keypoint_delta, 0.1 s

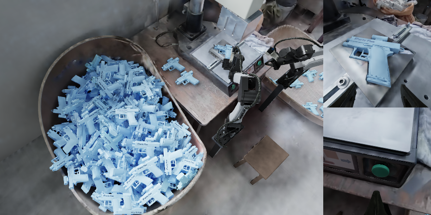R 727 1240 977, -53 76 37, 57 0 82, 0. L 455 1180 960, 7 46 88, 100 0 -7, 69. Camera 1319, 0 89 46, 100 0 0

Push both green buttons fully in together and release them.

R500500500 L498492455504494502495494503
